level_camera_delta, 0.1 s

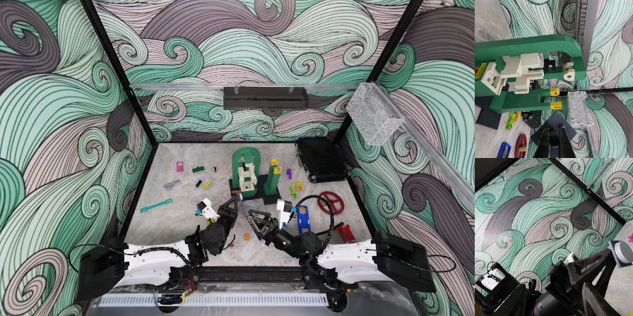R 48 618 270, -81 -32 50, 12 74 67, 55. L -11 667 354, 34 2 94, 11 -99 -1, 10. Camera 887, 0 76 64, 100 0 0

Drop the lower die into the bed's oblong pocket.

R502489498500500505499 L498469482504499477490
